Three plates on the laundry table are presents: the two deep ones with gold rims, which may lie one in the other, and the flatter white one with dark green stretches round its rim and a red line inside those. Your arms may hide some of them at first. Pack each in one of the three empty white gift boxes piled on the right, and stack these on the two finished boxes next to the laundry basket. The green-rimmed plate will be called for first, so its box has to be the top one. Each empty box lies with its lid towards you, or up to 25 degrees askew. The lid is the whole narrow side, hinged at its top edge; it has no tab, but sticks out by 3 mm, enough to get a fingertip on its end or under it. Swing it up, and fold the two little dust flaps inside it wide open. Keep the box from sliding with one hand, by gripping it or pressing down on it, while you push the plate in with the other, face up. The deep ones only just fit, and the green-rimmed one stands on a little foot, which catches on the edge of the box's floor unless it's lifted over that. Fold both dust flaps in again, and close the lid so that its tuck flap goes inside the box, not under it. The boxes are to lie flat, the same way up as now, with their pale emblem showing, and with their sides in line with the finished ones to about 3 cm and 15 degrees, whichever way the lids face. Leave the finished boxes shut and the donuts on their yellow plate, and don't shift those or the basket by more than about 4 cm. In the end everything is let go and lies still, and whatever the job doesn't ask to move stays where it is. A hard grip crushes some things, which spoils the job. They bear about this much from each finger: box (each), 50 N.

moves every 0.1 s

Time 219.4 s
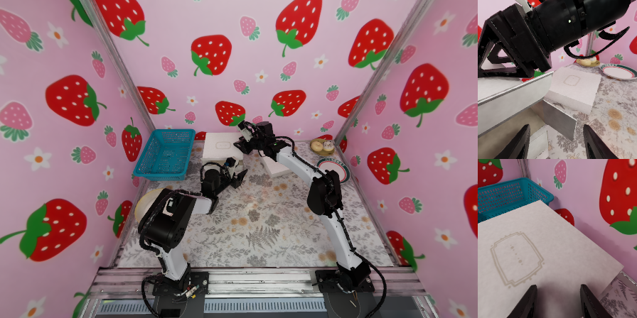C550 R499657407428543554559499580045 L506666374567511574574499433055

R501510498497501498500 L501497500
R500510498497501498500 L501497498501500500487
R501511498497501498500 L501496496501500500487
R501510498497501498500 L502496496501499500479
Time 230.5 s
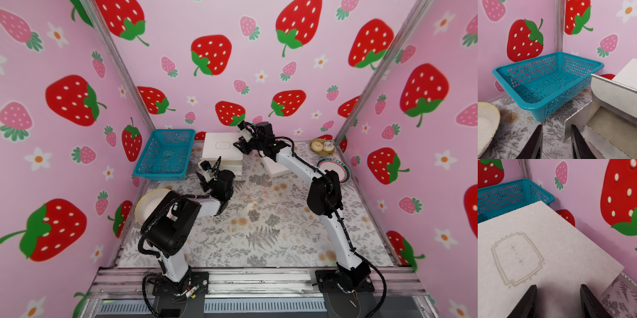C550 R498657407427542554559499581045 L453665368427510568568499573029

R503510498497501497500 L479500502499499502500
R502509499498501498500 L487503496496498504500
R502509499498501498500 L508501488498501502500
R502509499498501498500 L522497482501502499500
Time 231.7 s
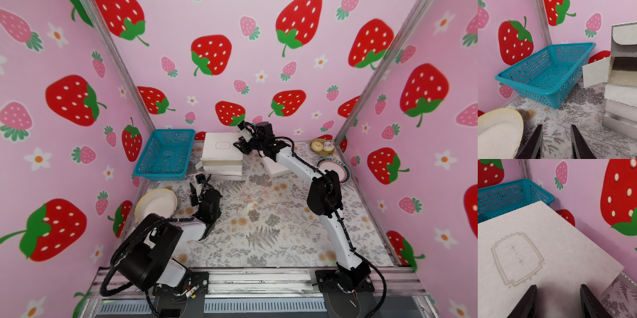C550 R498657407427542554559499581045 L450669353445515582583521552029

R502510498497501497500 L500507495488526512500
R502509499497501498500 L500507494488526512500
R502509499498501498500 L500507493488525513500
R502508499498501498500 L500509493487525514500
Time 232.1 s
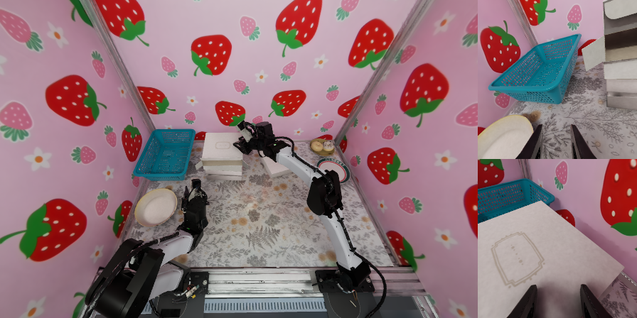C550 R498657407427542554559499581045 L446670349460519590588534532029

R502509499498501498500 L501512492486526514500
R502510498497501497500 L502513491485527514505
R503510498497501497500 L503514490485528514505
R503510498497501497500 L505516489484528514500
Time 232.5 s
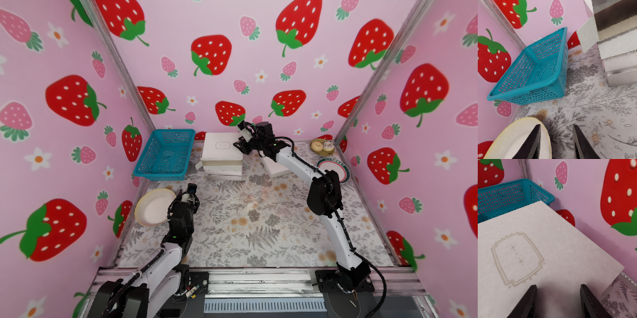C550 R498657407427542554559499581045 L441671344474526593587547511033

R502509499498501498500 L506519488483529514500
R502509499498501498500 L507520487482530514500
R502509499498501498500 L507520486483530513500
R502510498497501497500 L508516486484531512500
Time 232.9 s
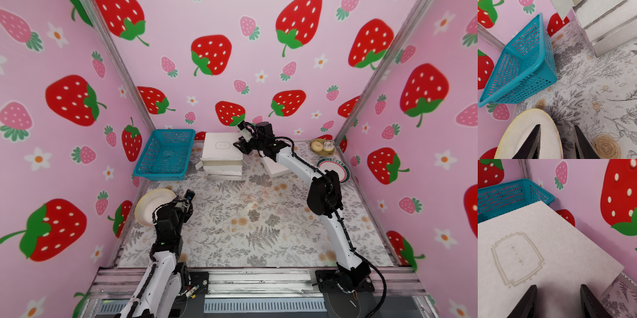C550 R498657407427542554559499581045 L437678338488541590581557485033

R503510498497501497500 L510510488486532511500
R503510498497501497500 L511502488488533510500
R502509499498501498500 L512500487489534508500
R502509499498501498500 L504503481493528506500
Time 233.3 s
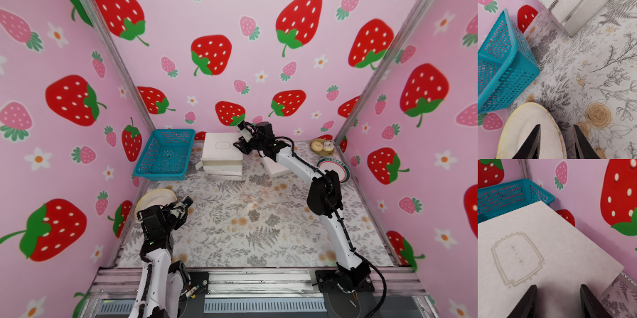C550 R498657407427542554559499581045 L435682333503555584569559459033

R502509499498501498500 L497507476497522504500
R503510498497501497500 L496507476501516502500
R503510498497501497500 L497504480503514502500
R503510498497501497500 L499503484504512502500
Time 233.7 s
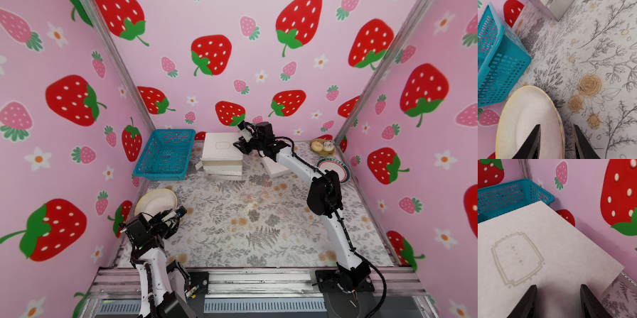C550 R498657407427542554559499581045 L429685325507558581564560451033

R502509499497501498500 L499503487504510501500
R502509499498501498500 L500503490503509500500
R502509499498501498500 L502503492503509499500
R502509499498501498500 L502501494503508499500
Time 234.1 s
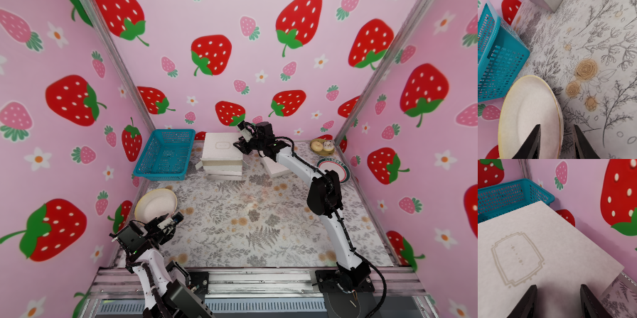C550 R498657407427542554559499581045 L426687320507559581560562450033

R503510498497501497500 L502500496504507499500
R503510498497501497500 L501497497504506499500
R503510498497501497500 L500496498505505499500
R502509499497501498500 L500496498505505498500
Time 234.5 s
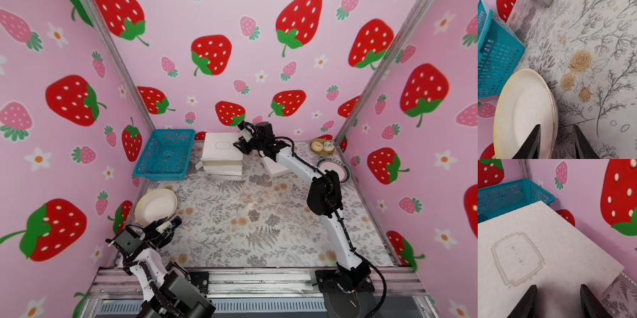C550 R498657407427542554559499581045 L425689318507560580559562448033

R502509499498501498500 L501496500505505498500
R502509499498501498500 L503494502505505497500
R502509499498501498500 L504492504505505498500
R502510498497501497500 L504491505505504497500
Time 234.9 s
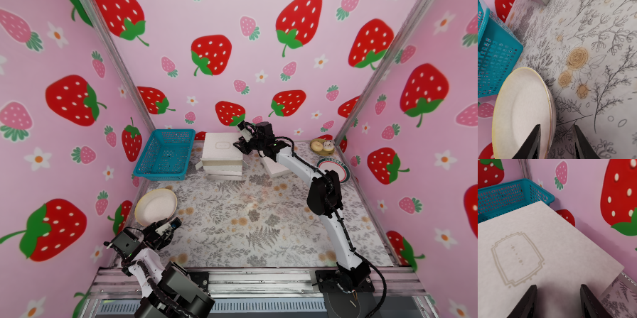C550 R498657407427542554559499581045 L425690317508560580558562448033

R503510498497501497500 L503492505505503497500
R503510498497501497500 L503492505505503497500
R502509499498501498500 L502492504504503497500
R502509499498501498500 L501492504504502499500
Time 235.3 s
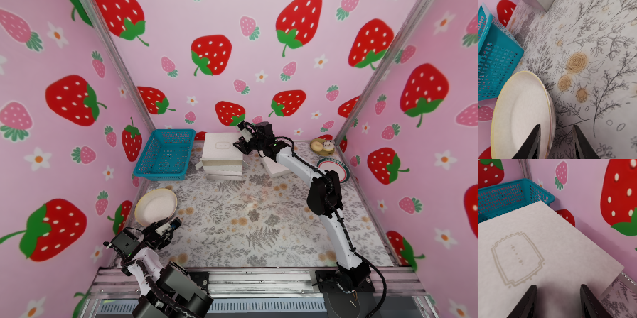C550 R498657407427542554559499581045 L426689318511558581559562448033

R502509499497501498500 L499493503
R503510498497501497500 L500496502
R502510498497501497500 L499498501
R502509499497501498500 L498499500
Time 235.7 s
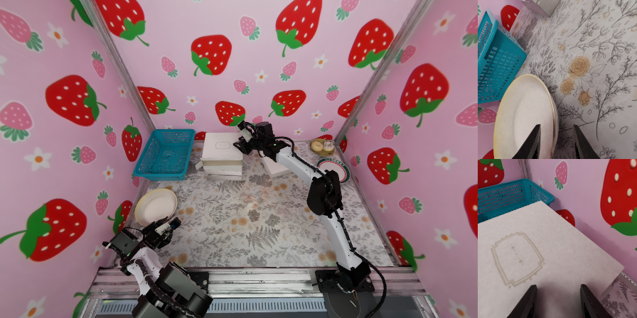C550 R498657407427542554559499581045 L426688318513556582559562449033

R502509499498501498500 L498499500
R502509499498501498500
R502509499498501498500
R503510498497501497500
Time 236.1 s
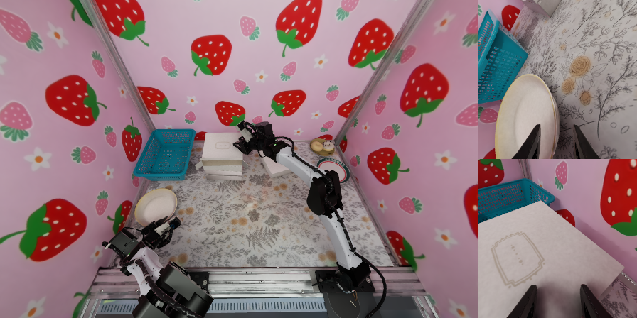C550 R498657407427542554559499581045 L426688318512556582559563449033

R503510498497501497500
R503510498497501497500 L496501503
R502509499497501498500 L492502507502500501500
R502509499498501498500 L490504508
R502509499498501498500 L490506508
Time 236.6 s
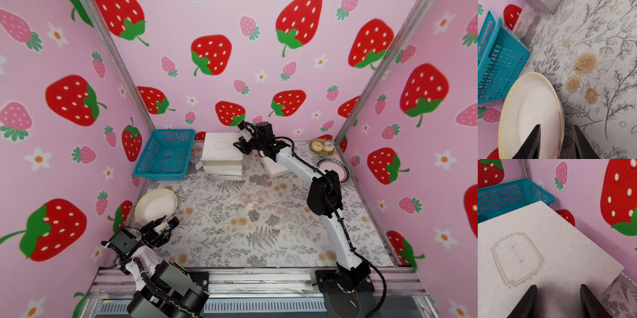C550 R498657407427542554559499581045 L424689319512555583558564449033

R502509499498501498500 L492507508
R503510498497501497500 L492507508
R503510498497501497500 L493508508
R503510498497501497500 L494510507
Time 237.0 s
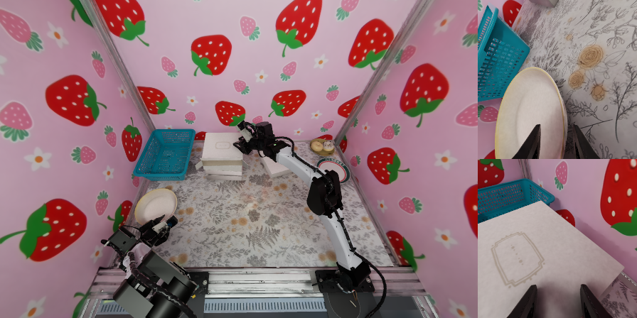C550 R498657407427542554559499581045 L421691321511555583558564450033

R502509499497501498500 L495510507
R502509499498501498500 L496511506
R502509499498501498500 L498513505499500498500
R502509499498501498500 L499514504499500497500
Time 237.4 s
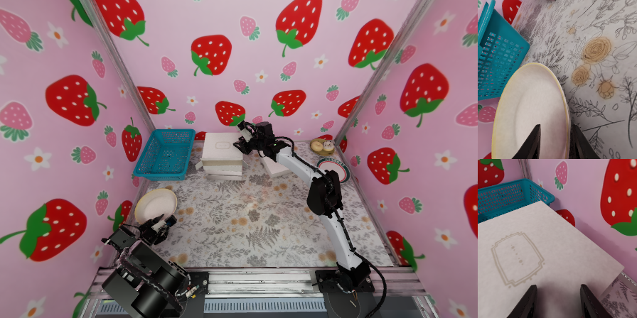C550 R498657407427542554559499581045 L419694323511554583558565450033

R502510498497501497500 L502512502498499496490
R503510498497501497500 L504509500498499496490
R502510498497501497500 L505505499499499497482
R502509499498501498500 L506506498498500497487
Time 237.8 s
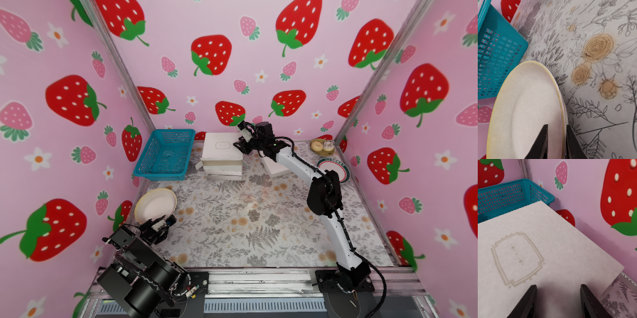C550 R498657407427542554559499581045 L418695324511554583558564450015

R502509499498501498500 L506506498498500497493
R502509499497501498500 L506506498498500497500
R503510498497501497500 L506506498498500497500
R503510498497501497500 L506506498498500497500
R502509499498501498500 L505506498498500497488
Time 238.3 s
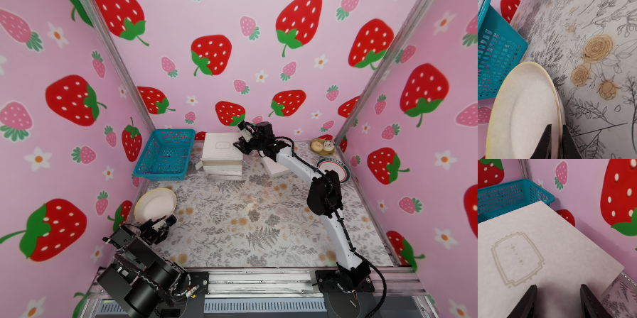C550 R498657407427542554559499581045 L419695324512554583558564450008

R502509499498501498500 L505506498498499497488
R502509499498501498500 L503505498499499498500
R503510498497501497500 L502503498
R503510498497501497500 L502503498
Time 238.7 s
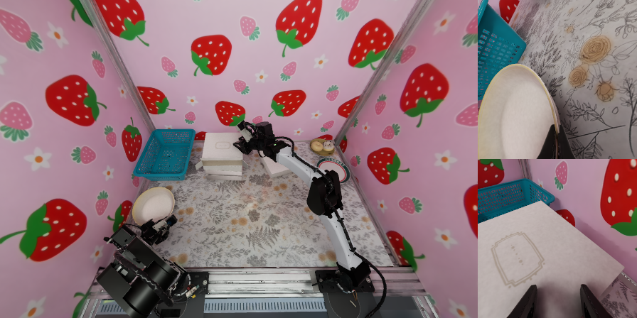C550 R498657407427542554559499581045 L419696324512554583559563450003

R503510498497501497500 L502503498
R502509499497501498500 L502503498
R502509499498501498500 L504504497498499497497
R502509499498501498500 L505505496497499496497
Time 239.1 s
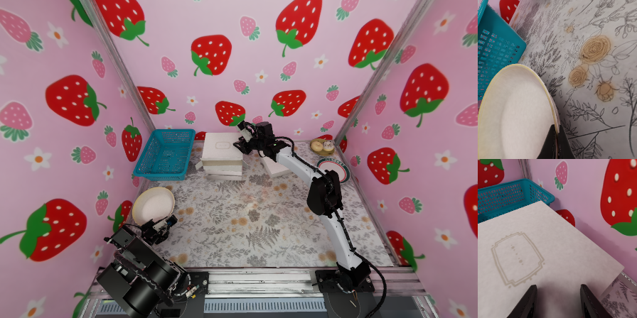C550 R498657407427542554559499581045 L419696324512554583559563450003

R502509499498501498500 L506500495496499496497
R503510498497501497500 L507495494495499496497
R503511498497501497500 L507489494495499497497
R503510498497501497500 L506484496496500498497
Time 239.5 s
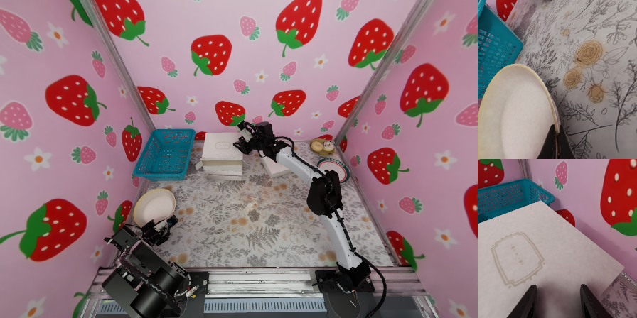C550 R498657407427542554559499581045 L421695322513557581562559448003

R502509499497501497500 L502475495
R502509499497501498500 L498466493
R502509499498501498500 L492457493504501505497
R502509499498501498500 L485450495507502511497
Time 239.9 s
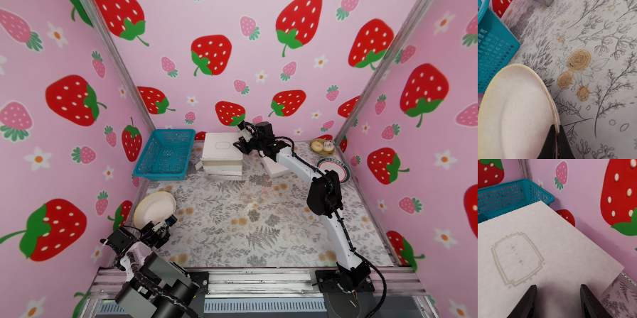C550 R498657407427542554559499581045 L423690318514561578567552447003

R502509499498501498500 L487458500508504512497
R502510498497501497500 L491467504508506511497
R503510498497501497500 L495476507508506509497
R503510498497501497500 L494477508508506508497
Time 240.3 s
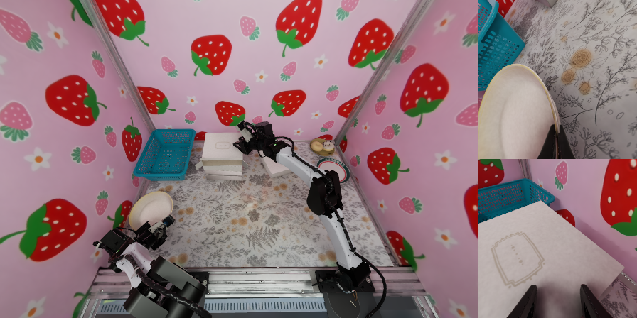C550 R498657407427542554559499581045 L423687316514562577566553446003

R502509499498501498500 L491476509509505509497
R502509499498501498500 L490475510510505510497
R502509499498501498500 L490478510509504509497
R503510498497501497500 L494484508507503507497
